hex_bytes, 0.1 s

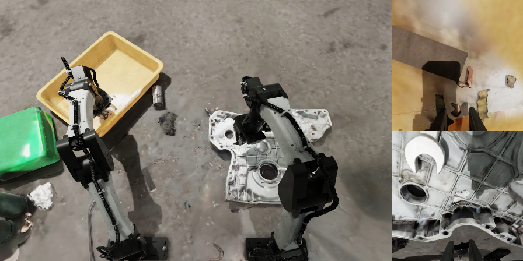R 153 768 280, -19 97 -17, 39 -9 -92, 16. L -378 851 453, -10 96 26, 65 -13 75, 24. Camera 885, 0 92 38, 100 0 0

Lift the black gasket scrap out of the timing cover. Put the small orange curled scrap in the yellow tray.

800800800800800800FFF8017FB807800800800BE4
